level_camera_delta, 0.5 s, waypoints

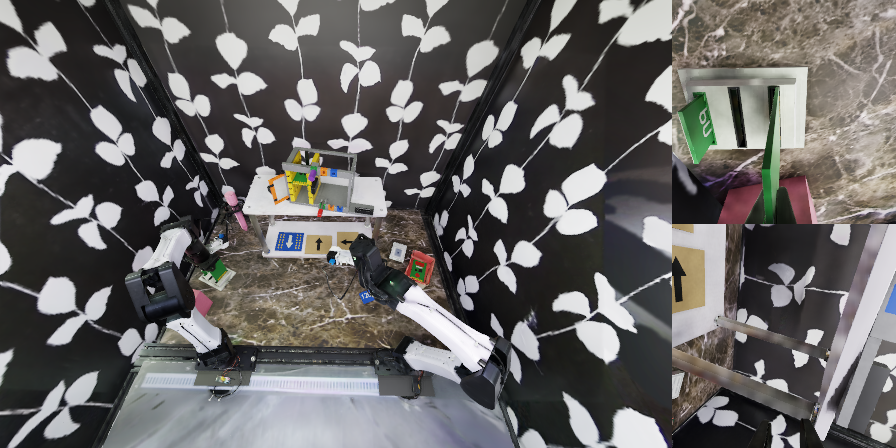R 97 597 431, -1 34 94, -16 -93 33, 18. L -474 795 425, 0 100 1, 91 0 -42, 3. Camera 908, 2 77 64, 100 -2 0

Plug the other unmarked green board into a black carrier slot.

R333383549535490517501 L500506501500500500497
